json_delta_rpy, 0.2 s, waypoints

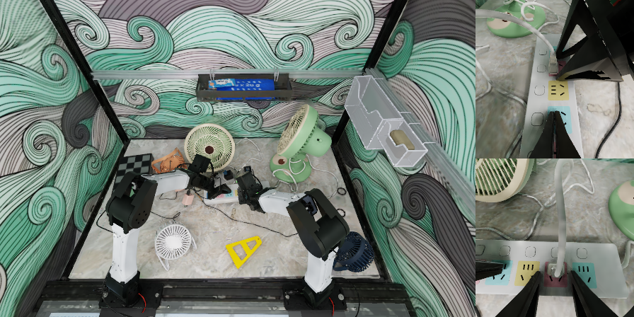R 388 -94 45, 65 10 -75, 16 -99 2, 42. L 390 -6 44, 9 -75 -65, -99 -11 -1, 0. Camera -128 -68 867, 65 2 -76, 1 -100 -2

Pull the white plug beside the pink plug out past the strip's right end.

{"right": {"position": {"x": 7.8, "y": 1.7, "z": 0.2}, "rotation": {"roll": 0.6, "pitch": -0.8, "yaw": -0.7}}, "left": {"position": {"x": -4.8, "y": 3.5, "z": -7.9}, "rotation": {"roll": 1.8, "pitch": 2.0, "yaw": 0.6}}}
